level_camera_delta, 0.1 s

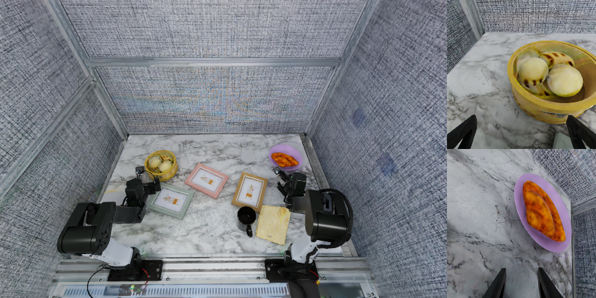R 313 846 525, 6 52 85, 76 -58 30, 37. L -381 816 504, -17 38 91, 99 6 16, 95. Camera 896, 0 76 65, 100 0 0

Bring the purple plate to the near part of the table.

R515509510494471460499
